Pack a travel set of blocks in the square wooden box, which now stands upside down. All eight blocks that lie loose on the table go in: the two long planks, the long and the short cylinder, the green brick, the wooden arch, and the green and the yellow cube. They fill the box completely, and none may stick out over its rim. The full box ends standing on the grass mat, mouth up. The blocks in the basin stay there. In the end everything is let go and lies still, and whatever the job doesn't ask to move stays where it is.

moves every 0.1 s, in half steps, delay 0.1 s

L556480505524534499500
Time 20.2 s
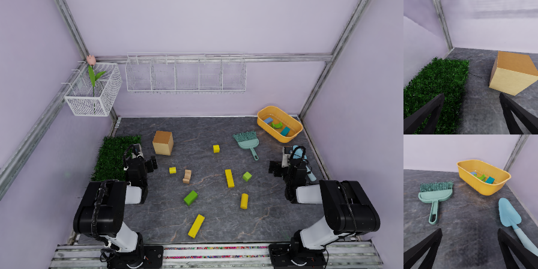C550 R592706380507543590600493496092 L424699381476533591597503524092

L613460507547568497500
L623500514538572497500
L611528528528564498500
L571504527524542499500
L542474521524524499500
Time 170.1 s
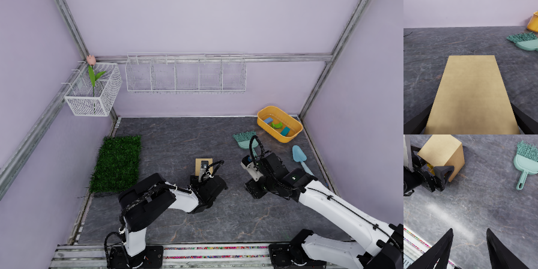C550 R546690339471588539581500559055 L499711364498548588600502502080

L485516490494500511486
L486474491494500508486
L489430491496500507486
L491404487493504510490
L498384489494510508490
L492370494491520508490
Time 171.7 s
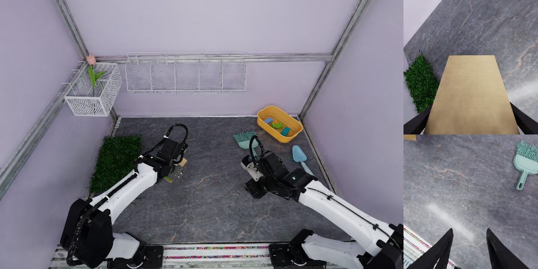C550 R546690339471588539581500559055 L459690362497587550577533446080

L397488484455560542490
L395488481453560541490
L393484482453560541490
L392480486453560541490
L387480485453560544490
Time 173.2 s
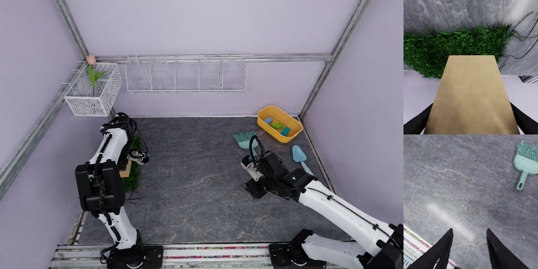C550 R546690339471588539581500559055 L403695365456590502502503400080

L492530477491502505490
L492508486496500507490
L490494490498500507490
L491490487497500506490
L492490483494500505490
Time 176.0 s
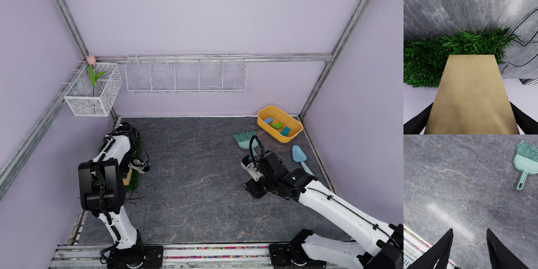C550 R546690339471588539581500559055 L401702362452587499501499400090

L506516503
L508518503497502494500
L508518503497502494500
L508518500497502494500
L508516500497502494500
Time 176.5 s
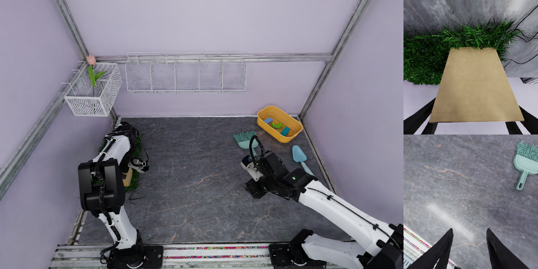C550 R546690339471588539581500559055 L401702363451587500501501400090

L507516499496502496500
L506514497
L503512497
L503510497
L500504497
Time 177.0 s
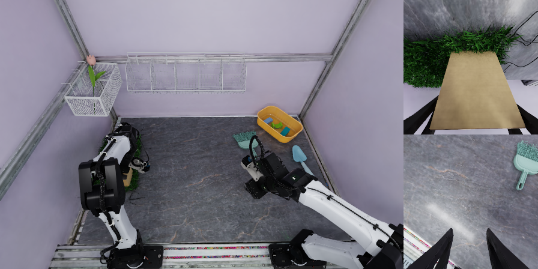C550 R546690339471588539581500559055 L402704363453588499501499400090

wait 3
L506488495499498499500
L510478490499498496500
L517462492
L520446495503498494500
L523436498506496495500
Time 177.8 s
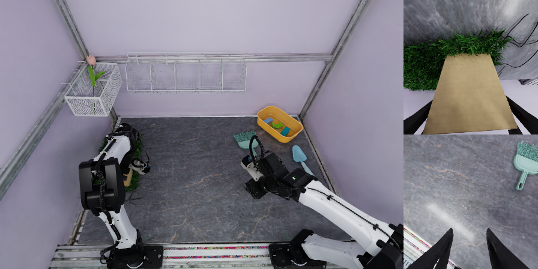C550 R546690339471588539581500559055 L403703361455589496501496400090

L528432495506496492500
L533424491505496490500
L536418489503496489500
L538416500505498490500
L538418508507498490500
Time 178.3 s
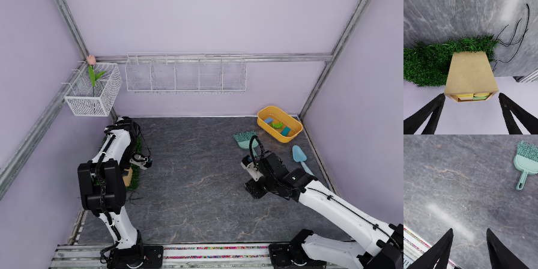C550 R546690339471588539581500559055 L408693362459591497501497400090

L530438505506498495500
L519462496504496496500
L510482488
L505486490
L504486493
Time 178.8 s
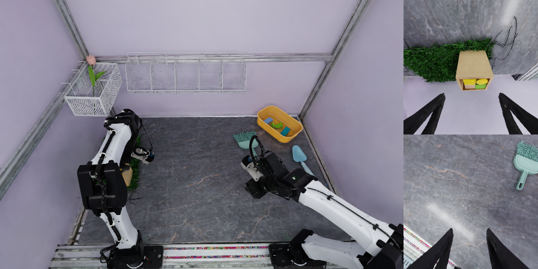C550 R546690339471588539581500559055 L411687364461592499500499400090

L504486496
L503486497
L503486500
L501486501
L503486503
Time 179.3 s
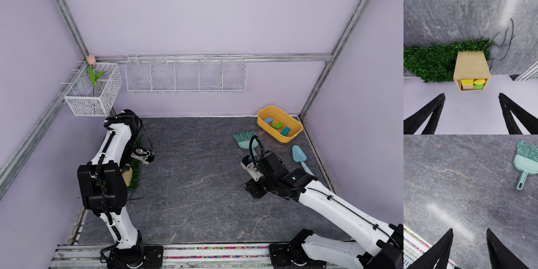C550 R546690339471588539581500559055 L411687363462592497502498400090

L500490503
L500494503
hold
hold
hold
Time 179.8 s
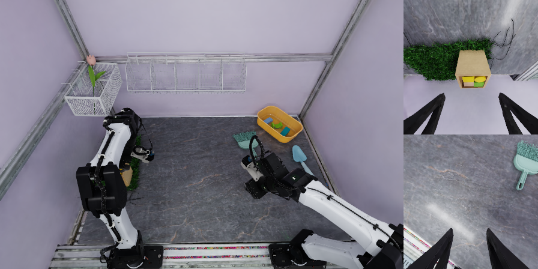C550 R546690339471588539581500559055 L411685363461592499502500400090

hold
hold
hold
hold
hold
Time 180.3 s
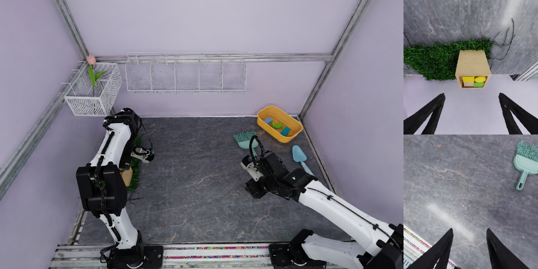C550 R546690339471588539581500559055 L411685363461592499502500400090

hold
hold
hold
hold
hold
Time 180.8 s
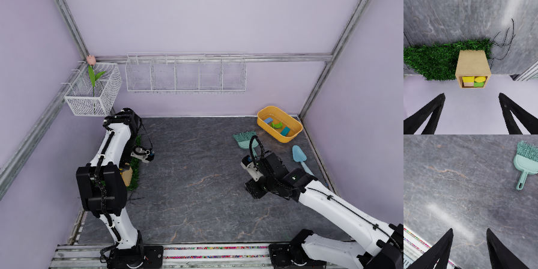C550 R546690339471588539581500559055 L411685363461592499502500400090

done
